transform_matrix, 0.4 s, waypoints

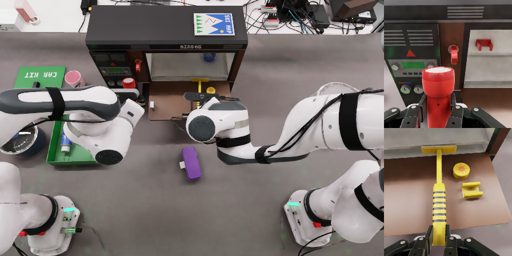R 351 -67 209, 52 -5 -85, -8 -100 2, 22. L 420 203 281, 88 1 -47, 1 -100 0, 35. Camera -57 0 1049, 39 -4 -92, -3 -100 3
right matrix: 0.851 -0.075 0.520 0.351 -0.056 -0.997 -0.053 -0.067 0.522 0.016 -0.853 0.209; gripper: 0.022
left matrix: 0.474 0.009 0.880 0.420 0.006 -1.000 0.007 0.203 0.880 0.002 -0.474 0.281; gripper: 0.035

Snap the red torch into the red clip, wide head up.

right matrix: 0.871 0.253 0.422 0.375 0.239 -0.967 0.088 -0.098 0.430 0.024 -0.902 0.264; gripper: 0.003
left matrix: 0.470 0.002 0.882 0.420 0.001 -1.000 0.002 0.202 0.883 0.000 -0.470 0.281; gripper: 0.017
